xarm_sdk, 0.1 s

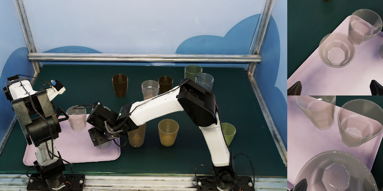R 171 151 97, 56 39 -73, 55 -83 -2, 81. L 241 331 144, 49 -48 -73, -70 -71 0, 97. Camera -622 -20 963, 76 1 -65, 2 -100 0
right.set_servo_cartesian([170.7, 150.9, 96.6, -178.7, -43.0, 32.7])
right.set_gripper_position(705)
left.set_servo_cartesian([241.1, 331.1, 143.9, 179.7, -43.2, -44.3])
left.set_gripper_position(848)

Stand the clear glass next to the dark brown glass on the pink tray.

right.set_servo_cartesian([171.4, 149.4, 76.3, -179.6, -43.2, 33.4])
right.set_gripper_position(649)
left.set_servo_cartesian([241.2, 331.2, 144.1, 179.6, -43.1, -44.2])
left.set_gripper_position(850)
